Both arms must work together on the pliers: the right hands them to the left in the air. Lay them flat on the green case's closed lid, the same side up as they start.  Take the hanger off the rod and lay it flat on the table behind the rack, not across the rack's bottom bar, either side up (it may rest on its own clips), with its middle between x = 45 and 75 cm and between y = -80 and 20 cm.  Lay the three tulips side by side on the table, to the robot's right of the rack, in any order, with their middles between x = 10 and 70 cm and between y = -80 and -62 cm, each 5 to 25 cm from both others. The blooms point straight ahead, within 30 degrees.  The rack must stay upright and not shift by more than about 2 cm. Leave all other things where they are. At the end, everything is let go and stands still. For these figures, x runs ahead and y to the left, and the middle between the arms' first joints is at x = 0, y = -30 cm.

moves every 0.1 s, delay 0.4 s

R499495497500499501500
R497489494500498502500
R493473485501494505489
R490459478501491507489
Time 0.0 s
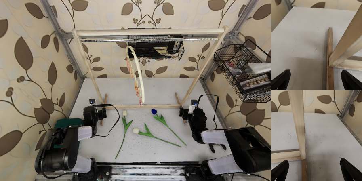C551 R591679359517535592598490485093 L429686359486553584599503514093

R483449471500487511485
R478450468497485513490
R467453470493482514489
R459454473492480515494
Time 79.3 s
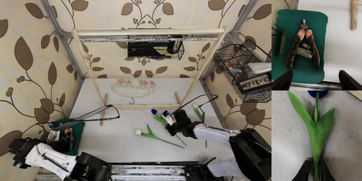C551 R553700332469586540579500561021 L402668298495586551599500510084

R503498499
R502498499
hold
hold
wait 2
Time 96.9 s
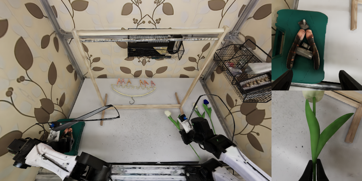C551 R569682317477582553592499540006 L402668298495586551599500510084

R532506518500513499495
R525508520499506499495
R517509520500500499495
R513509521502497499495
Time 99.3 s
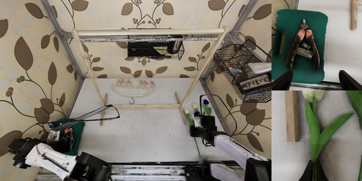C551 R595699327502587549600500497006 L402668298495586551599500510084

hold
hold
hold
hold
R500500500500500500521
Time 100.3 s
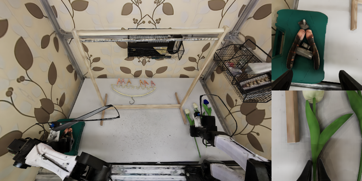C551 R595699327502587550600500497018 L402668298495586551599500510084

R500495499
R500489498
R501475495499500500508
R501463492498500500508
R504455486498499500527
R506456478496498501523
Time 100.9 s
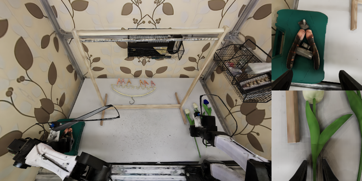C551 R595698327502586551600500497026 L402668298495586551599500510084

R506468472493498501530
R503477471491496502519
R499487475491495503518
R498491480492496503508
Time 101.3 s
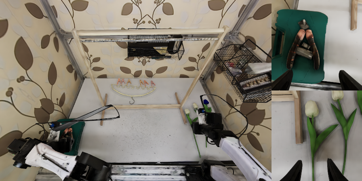C551 R597684328504583556600498496051 L402668298495586551599500510084

R495494486494496503506
R494495490496496502500
R495496494498497502500
R495496496499498502500
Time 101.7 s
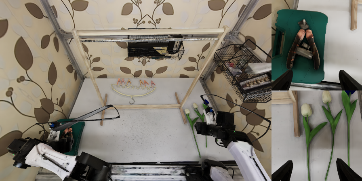C551 R600675322505584553600498495081 L402668298495586551599500510084

R496496498
R496496499
R496496500
R496496500
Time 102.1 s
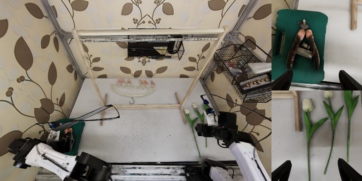C551 R600675319503586551600498497084 L402668298495586551599500510084

R497497500
R498499500
hold
hold
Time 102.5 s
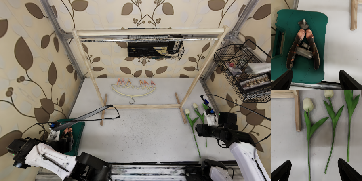C551 R600674319503586550600499497084 L402668298495586551599500510084

hold
hold
hold
hold
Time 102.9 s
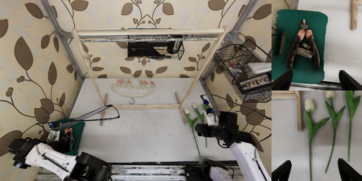C551 R599674319501586550600500498084 L402668298495586551599500510084

hold
hold
hold
hold
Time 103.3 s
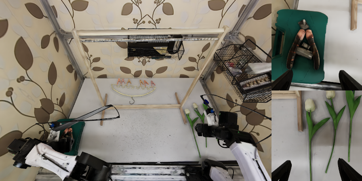C551 R599673319501586550600500498084 L402668298495586551599500510084

hold
hold
hold
hold
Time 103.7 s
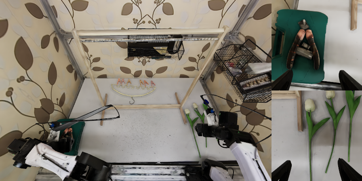C551 R599673319501586550600500498084 L402668298495586551599500510084

done
